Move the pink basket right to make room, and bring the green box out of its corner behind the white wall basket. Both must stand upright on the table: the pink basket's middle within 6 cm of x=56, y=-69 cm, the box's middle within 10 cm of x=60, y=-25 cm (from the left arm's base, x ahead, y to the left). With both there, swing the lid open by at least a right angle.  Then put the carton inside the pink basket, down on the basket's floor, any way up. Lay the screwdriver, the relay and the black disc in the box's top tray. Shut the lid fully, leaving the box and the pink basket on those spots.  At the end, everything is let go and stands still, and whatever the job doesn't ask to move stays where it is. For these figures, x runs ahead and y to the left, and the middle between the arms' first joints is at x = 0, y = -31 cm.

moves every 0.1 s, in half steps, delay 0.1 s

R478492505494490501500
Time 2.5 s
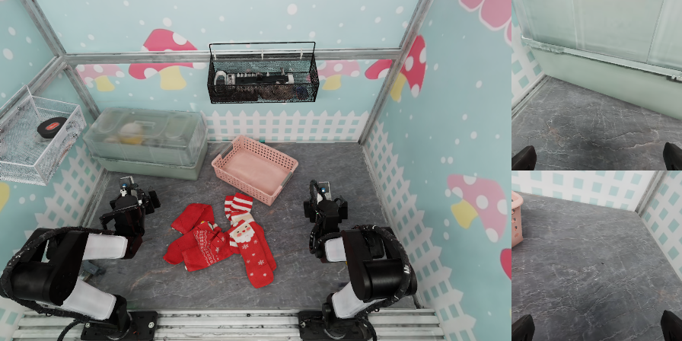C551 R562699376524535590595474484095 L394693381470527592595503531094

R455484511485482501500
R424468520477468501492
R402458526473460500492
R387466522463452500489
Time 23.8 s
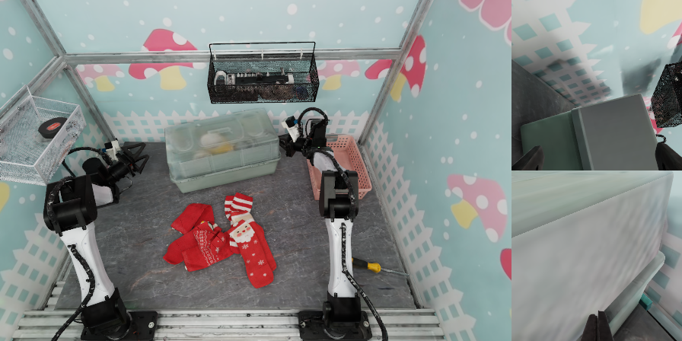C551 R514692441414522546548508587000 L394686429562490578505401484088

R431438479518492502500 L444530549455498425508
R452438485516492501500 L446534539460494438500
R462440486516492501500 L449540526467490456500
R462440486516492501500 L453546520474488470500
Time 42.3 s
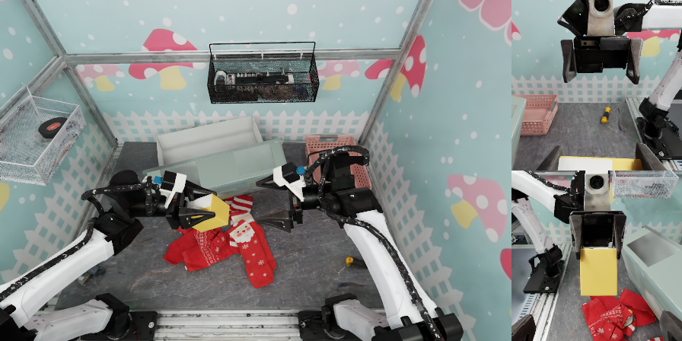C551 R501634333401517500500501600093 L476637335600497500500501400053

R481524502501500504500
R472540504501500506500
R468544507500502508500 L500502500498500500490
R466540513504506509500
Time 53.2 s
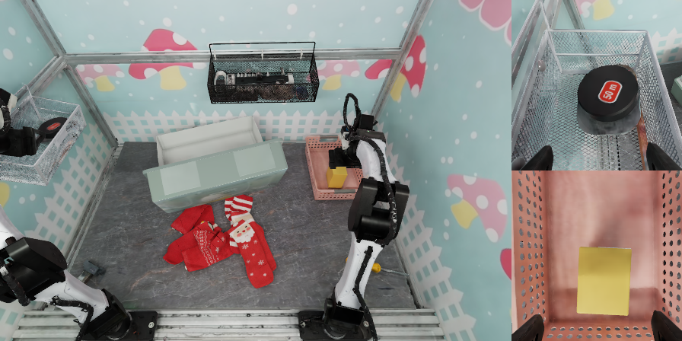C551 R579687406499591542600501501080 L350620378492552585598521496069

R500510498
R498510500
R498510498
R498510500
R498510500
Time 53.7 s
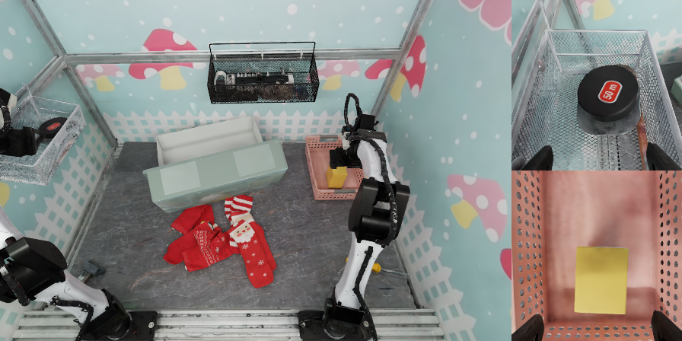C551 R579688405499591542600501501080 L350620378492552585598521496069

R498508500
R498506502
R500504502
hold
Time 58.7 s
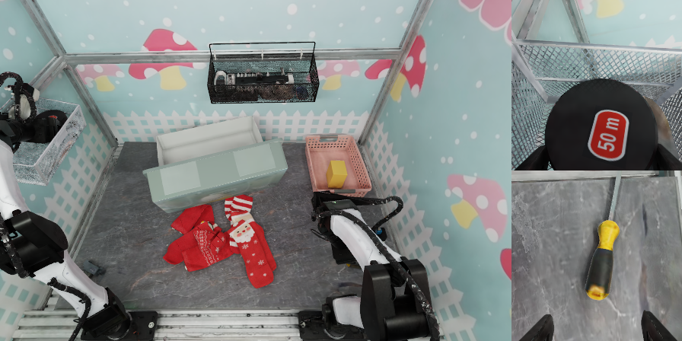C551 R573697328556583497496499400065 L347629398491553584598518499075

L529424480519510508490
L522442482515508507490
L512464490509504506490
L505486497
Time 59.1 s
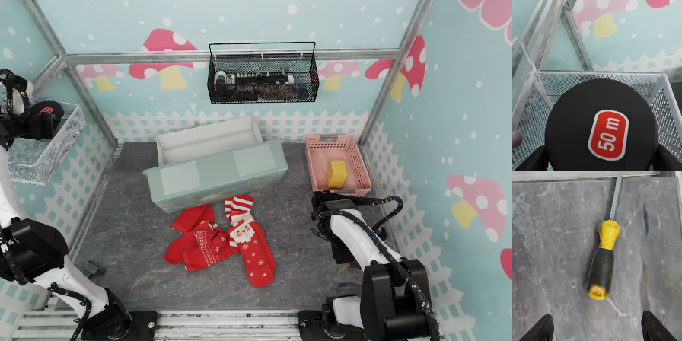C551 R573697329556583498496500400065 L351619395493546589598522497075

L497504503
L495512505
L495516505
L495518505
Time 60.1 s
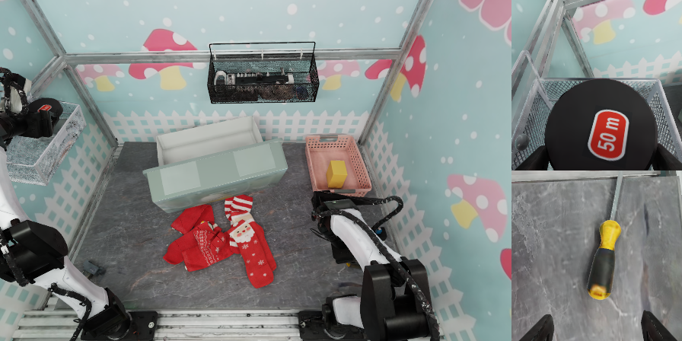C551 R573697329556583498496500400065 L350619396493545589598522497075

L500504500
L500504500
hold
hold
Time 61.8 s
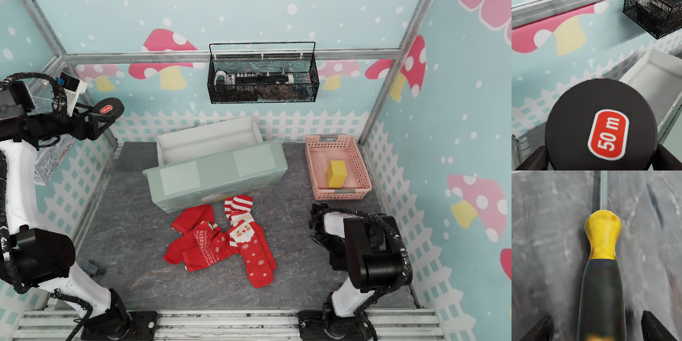C551 R579719329562577488480501402065 L401628402555543572578503438075

R516500491498498491500 L621616576496566501490
R515498487496498491500 L618604571500568498490
R516498485493498492460 L619584557505560497490
R516498483493500492460 L620576541505552497490
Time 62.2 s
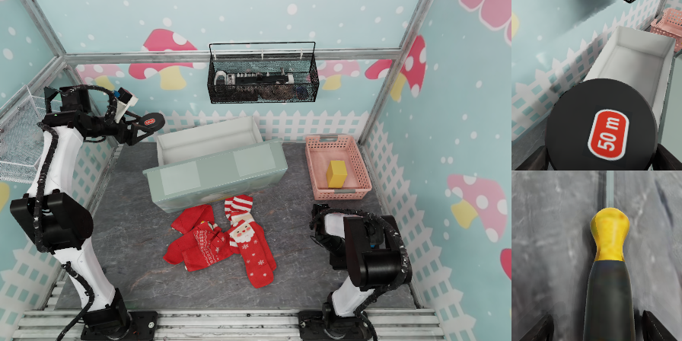C551 R580719329563577489480501402041 L418651417572548551557501418075

R514498485495500493475 L619566526502540498490
R509498488495500495488 L617554526504532501490
R506498491497500497488 L611554526503524503490
R503498495498500498488 L605556533505518505490
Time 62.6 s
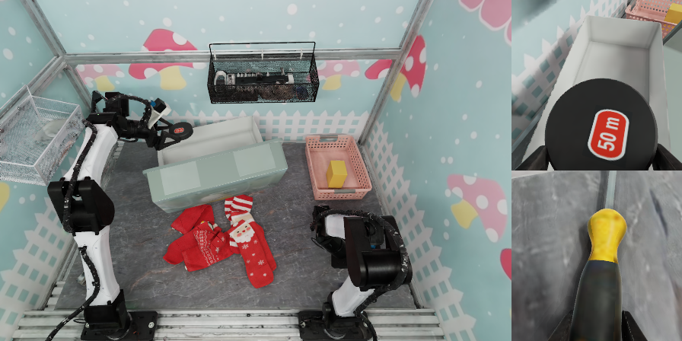C551 R581719328565575488481501402035 L435662421578550539544501410075

R498476500 L575564531503512507490
R491454504 L547570527500508508490
R485430511 L513568515498504508490
R482414518 L494560511500504508490
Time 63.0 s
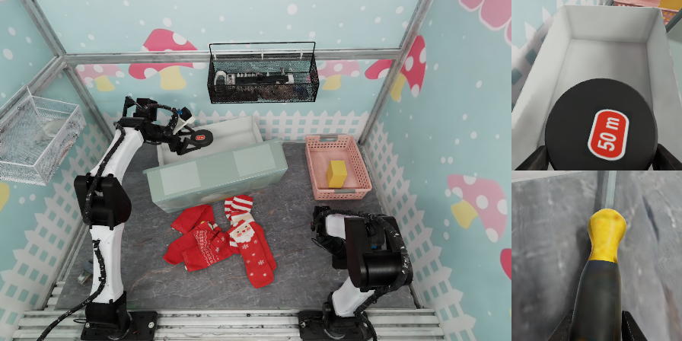C551 R581714328565575487480500402035 L446675425577555533538503408075

R481416514 L485558505500504508490
R481424504 L484566500496504509490
R487446495 L482580496492504510490
R489464494 L483586494489502512490
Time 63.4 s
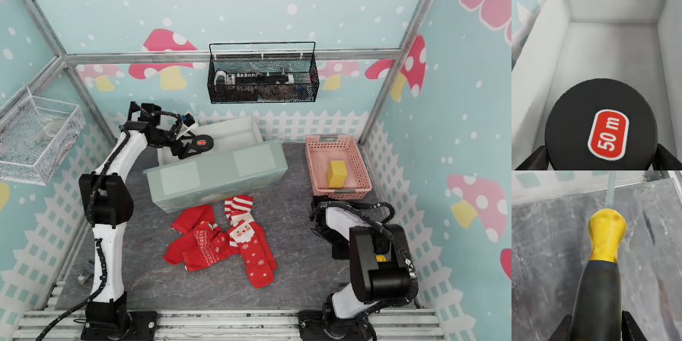C551 R579705330566574487481500402035 L445684426574559533537505407075

R493478492 L485578493489502512490
R492482498 L487566493492502510490
R493484503 L491542494495502505490
R493484505 L495526493
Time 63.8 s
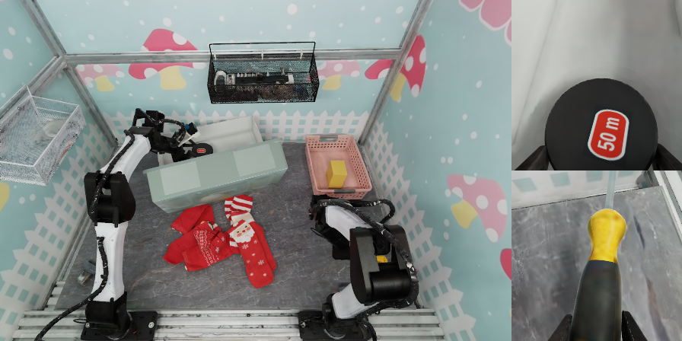C551 R579704329566574485480498402035 L443692426570564531537505407075

R494486507 L498516491
R495492505 L500514492
R498498502 L500514490494502499514
L498512489494502499513
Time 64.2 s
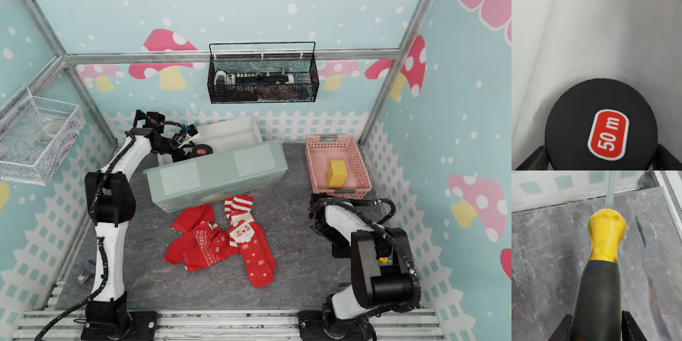C551 R578702330566574487480500402035 L443692426570564532537506407077

L500512490492502498510
L501512488492502498500
L500512490492502498500
L500512492492500498500
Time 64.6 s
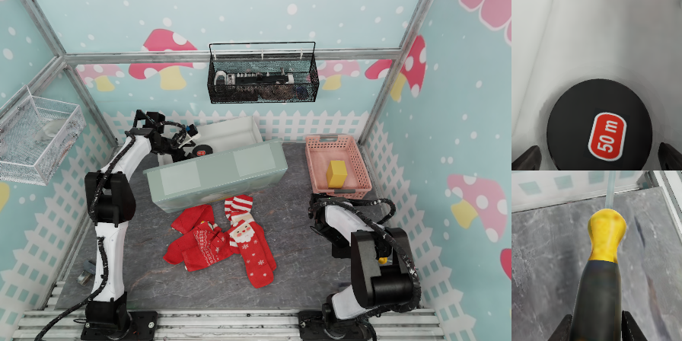C551 R578702330566574487480500402035 L443692426571564531536505407087

L505490495497500493500
L510464502500500490500
L517436506505500485500
L520414511508500481500
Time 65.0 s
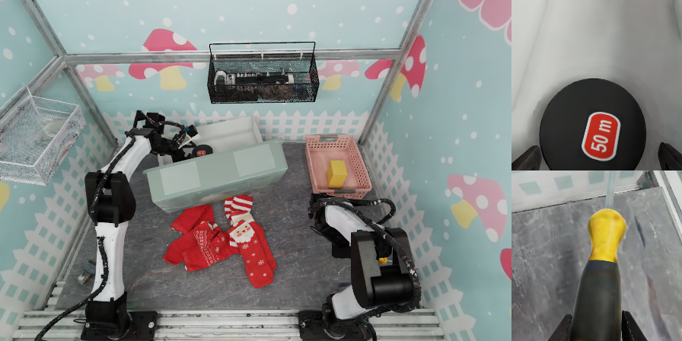C551 R578702330566574487480500402035 L444691425573562530535503407087

L524402513509498479500
L526394514511498478500
L524404511509498479500
L523416507506500481500
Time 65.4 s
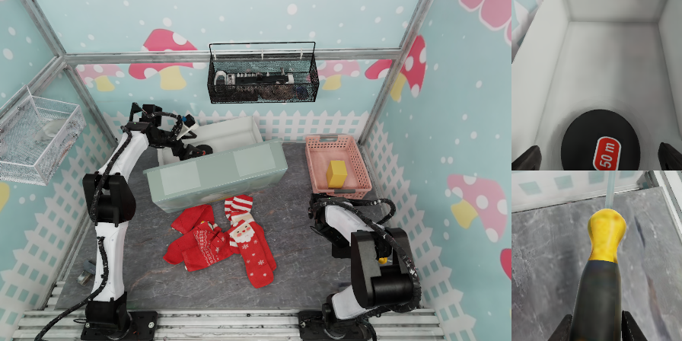C551 R578702330566574487480500402035 L447677428578552533536504407087

L519436506505500487500
L514460503502500492500
L510486500
L508498500
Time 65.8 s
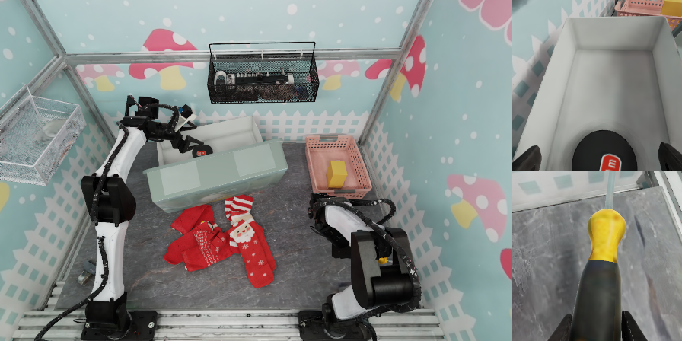C551 R578703330566574487480500402035 L448672429581549534536505407087

L508496500
L508490500
L506488501
L503488503
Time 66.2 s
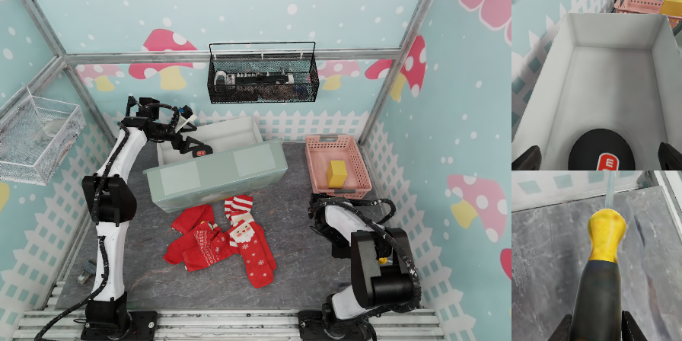C551 R578703330566574487480500402035 L448672428580549534537503407087

L502490502
L502492502
hold
hold
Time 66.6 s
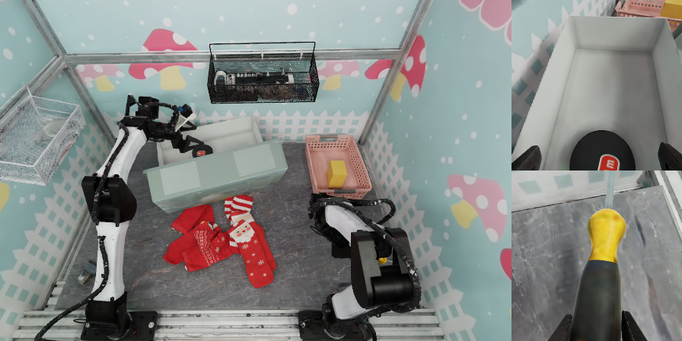C551 R578702330565574487480500402035 L448671429581549534537503407087

R488488499497482503490 L479482491504496499500
R476474497495464505490 L457466482505492497500
R459456493492436507490 L424434465507488495500
R449444489486418507490 L396386459516484493500
R445440482478408505490 L377360453521482490500
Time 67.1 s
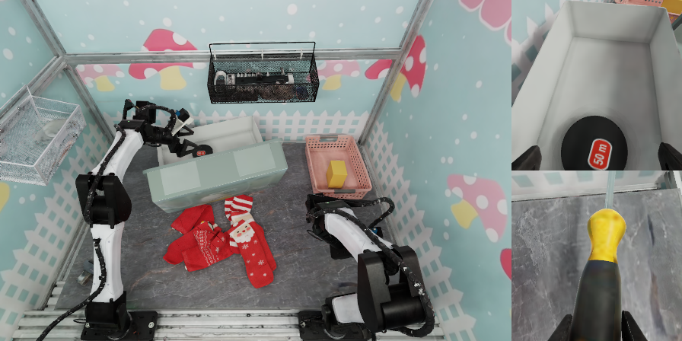C551 R572696330564577507505504400035 L440671425579549536542499409087

R445440480474404505490 L379360447521482490500
R445444480471402502490 L392396431513478495500
R445444482471400500490 L403430417504472499500
R439438487475400501490 L420468407495462505500
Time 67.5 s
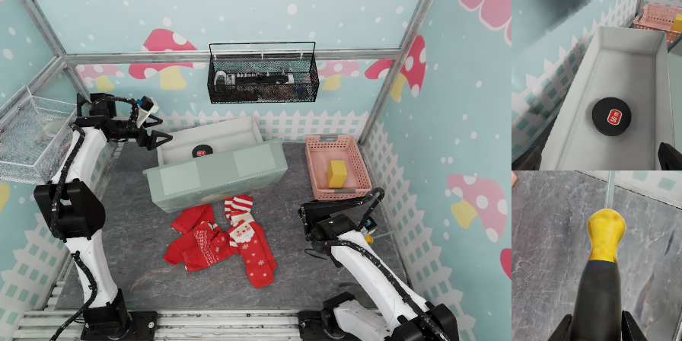C551 R563686326552580530552499414035 L420654415575544550554503416087

R436434492479398504490 L428480408491452512500
R434434492481398504490 L424502399486440519500
R432434493483396504490 L413516391483430523500
R426436494482394506490 L400534378476422524500
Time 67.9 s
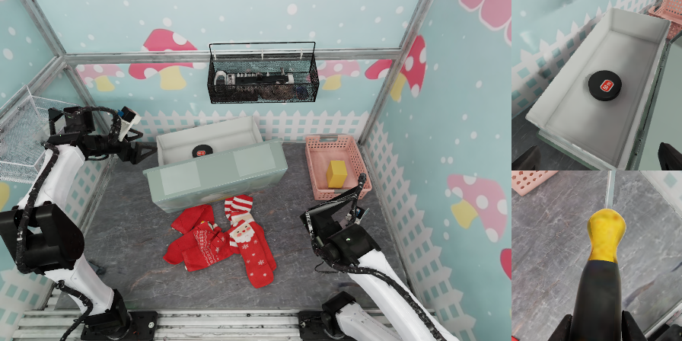C551 R554674323528585545589495454035 L409655394555554563575499434087

R421434495486392509490 L391542370474418525500
R407438496488392518490 L393552364470418524500
R397442496492394529490 L399564355466418523500
R380452498495400544490 L407580346457422519495
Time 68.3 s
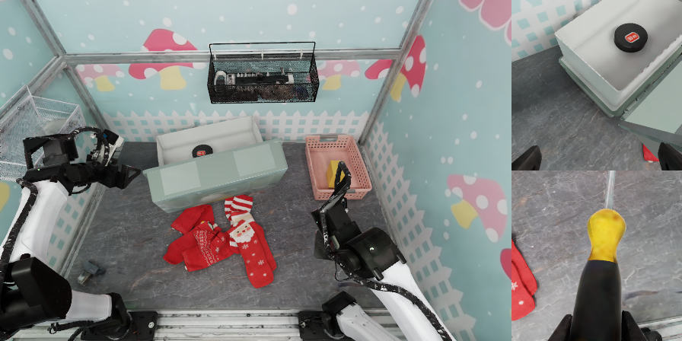C551 R546666321502589546600500496035 L397660375528566570593501462087

R365458499496402556490 L414592342450426516495
R348464502497408569490 L418604341443432508490
R337462507500416582490 L423614336436438500493
R330458512504422593490 L433614340435446496489
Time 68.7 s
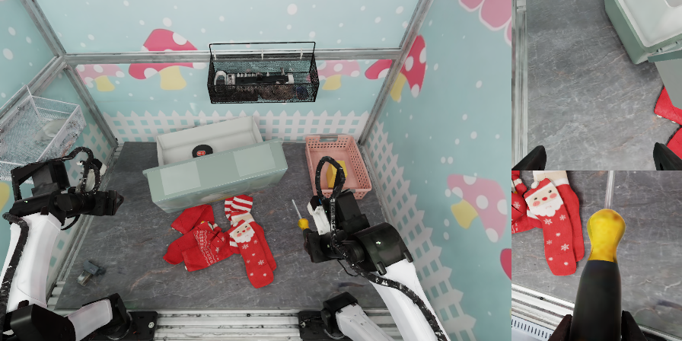C551 R531664318464588531591525532035 L385672352503581558600500495076

R330458512503428599490 L446610345436454494493
R334456511502432601490 L462592365444464496492
R336446511504434601490 L471576381452472496495
R349440508507440598490 L481554410464480498495
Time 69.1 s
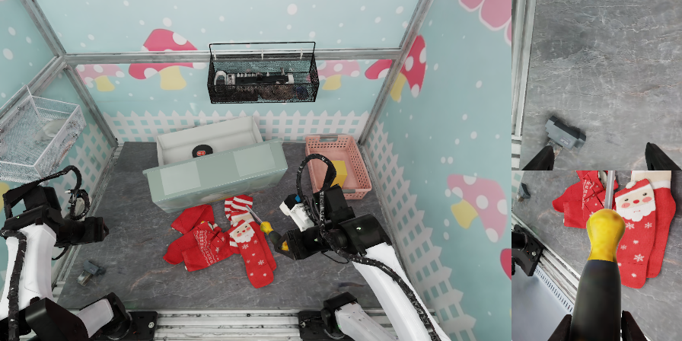C551 R511666318427568509563560549035 L378687333498594534598496518065

R362434505508442594490 L485542427471486500500
R385432503508452584490 L495528450479494502500
R401432505508456575490 L498520463483498502500
R418436500510462568490 L500512471487500503500
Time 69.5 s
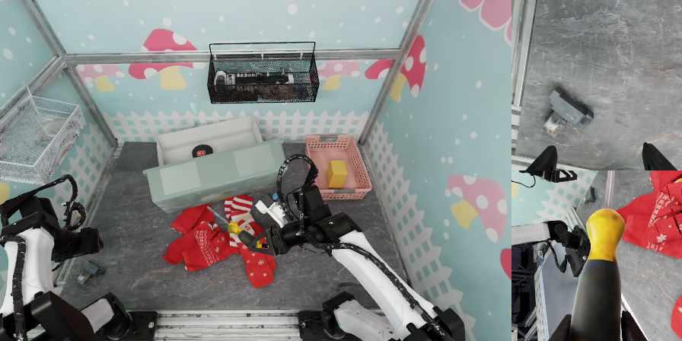C551 R494665319408538489526579556035 L376690327496596526597497524063

R429438499509464561490 L502512474487502501500
R442442495509468553490 L501512476489502502500
R450442495510470547490 L501512476489502502500
R467446493512476537490 L502510480491500502500
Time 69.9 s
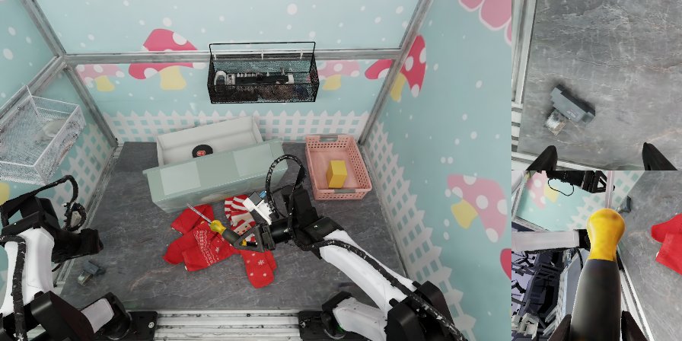C551 R486663320404521480506583556035 L376691325496597524597498524063

R479452491514480528490 L501506486494500501500
R488458489514484521490 L500500492
R492466490513486517490
R492472488511486515490
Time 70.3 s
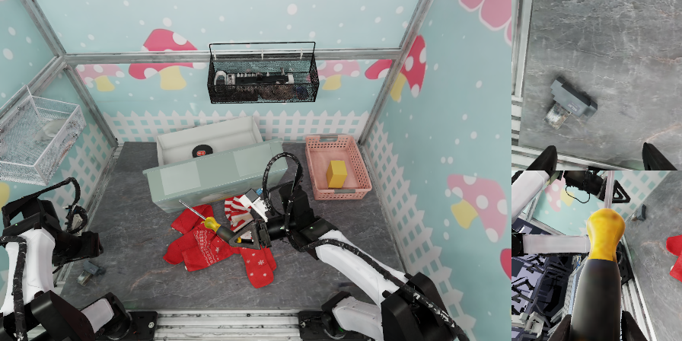C551 R484661320404516479501582557035 L376692324496598521597499524063

R494474489509486514490
R494478490510488512490
R495484495508492510490
R498488498507496506490
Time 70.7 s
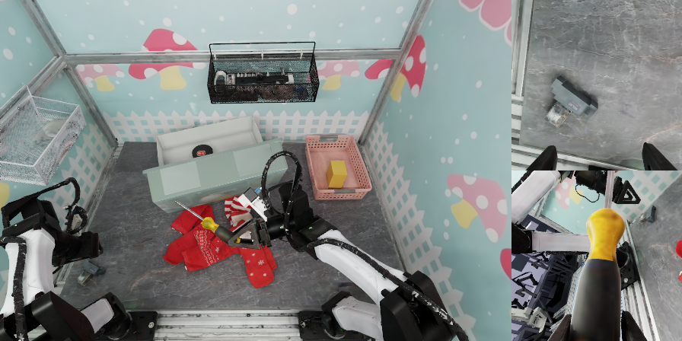C551 R484659319404512474494580559035 L376692324496598521597499524063

R500494500
hold
hold
hold
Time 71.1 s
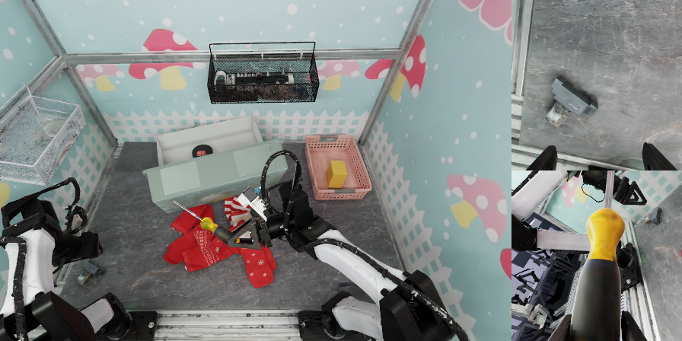C551 R484658318404511473492580560035 L376692324496598521597499524063

L489512494504514501500
L478526487506528499500
L468544477511548498500
L462552477515566499500
L457558480518580500500
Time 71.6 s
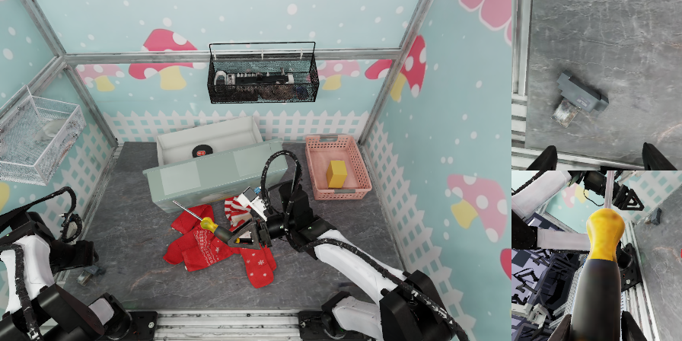C551 R484658318404511473492579561035 L370699317502597523600496509063

L456558484522590501500
L461554489524588501500
L464548494524586503500
L477550503521570505500
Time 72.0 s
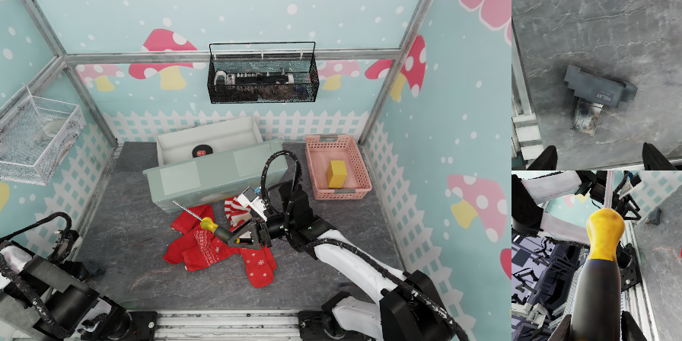C551 R484658318404511473492579561035 L363707313512596527597494478063

L486552509520554504500
L497550516516536503500
L504548519512522503500
L506544520510512500500
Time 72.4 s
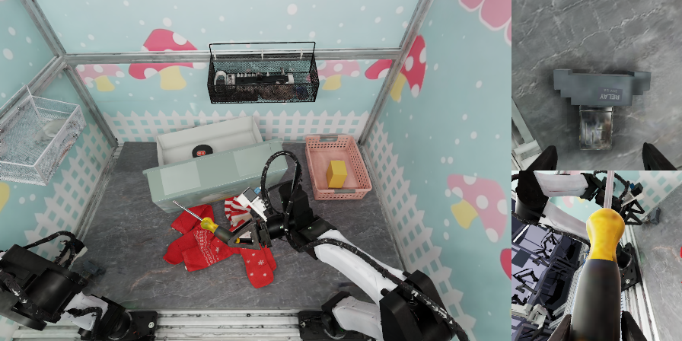C551 R484658318404512474493579560035 L361716313516594529591497458063

L505542522508506500500
L504528519506504499500
L504516517507504497500
L505506513505502497500
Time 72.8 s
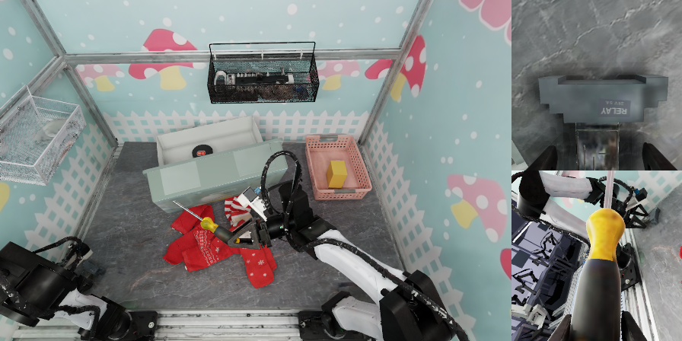C551 R484658319404512474493579560035 L361720314515594530590499456063

L510506510505502495500
L512504509503502495500
L512504509504502493500
L513504507504500493460
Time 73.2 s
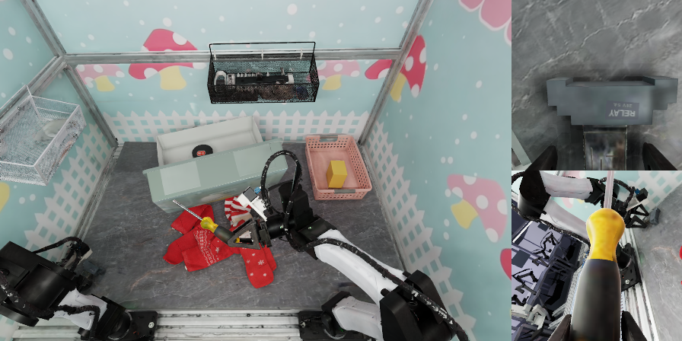C551 R484658319404512474493579561035 L361720315516594531590500456053

L509504504503500495460
L507500504500500498473
L504500501500500498490
L504500501500500498491
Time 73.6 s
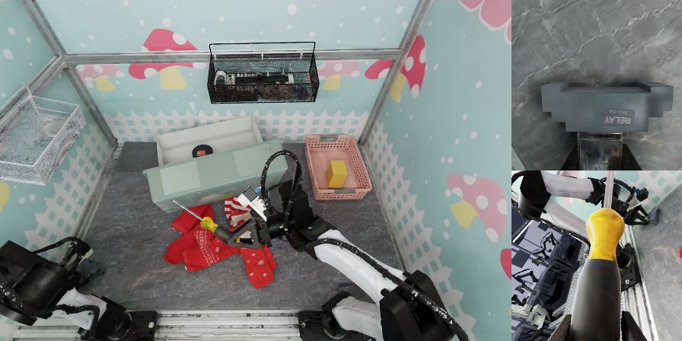C551 R484658319404512474493579561035 L361720315517594531590499456027

L502500498500500498491
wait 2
L503474503
L505446505
L504424509
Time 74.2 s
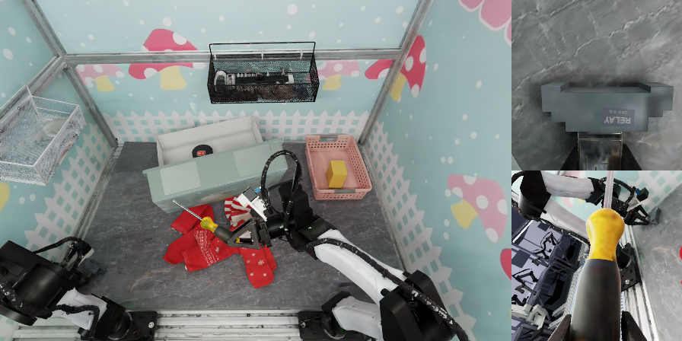C551 R484658319404512474493579561035 L363718315519593531589497455027

L497410514
L498434508
L504462501
L505482497
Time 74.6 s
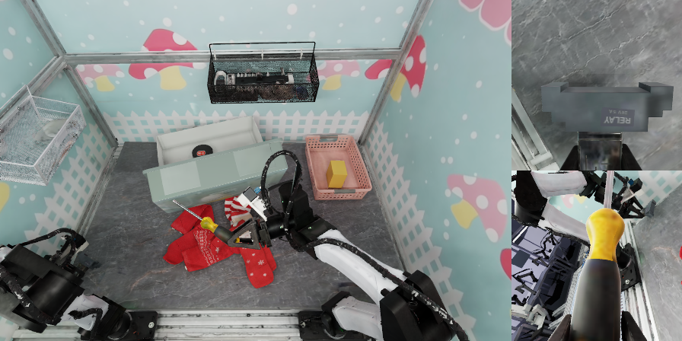C551 R484658319404512474493579561035 L362710317518593531589498455027

L500484500
L493486503
L491486504
L491488504501498506490
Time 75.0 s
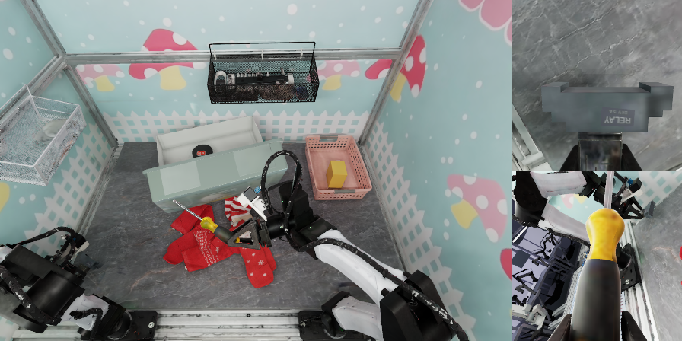C551 R484658319404512474493579561035 L363708316519593531590497456027

L493494503
hold
hold
hold
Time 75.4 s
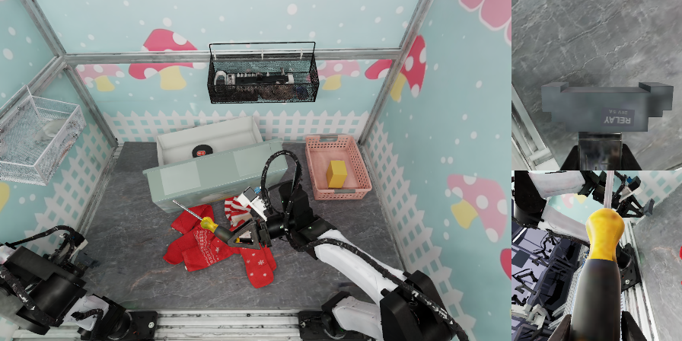C551 R484658319404512474493579561035 L363708317517593532590498456027

L510486519504498501490
L522470538510496500490
L544440571521490498490
L561416597530482494490
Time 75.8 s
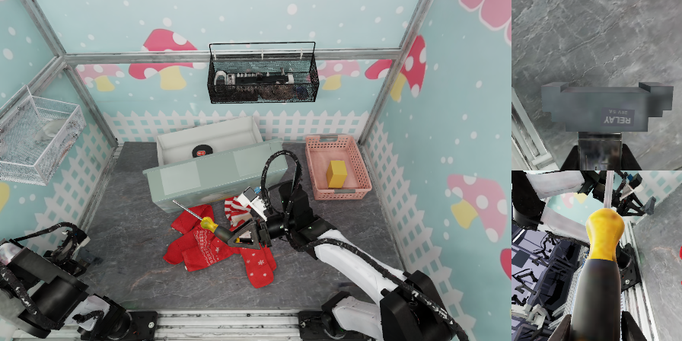C551 R484658319404512474493579561035 L365704321516593534590501456027

L573402616537476492490
L577396625540472486490
L574396629540470484490
L565394635542468485490
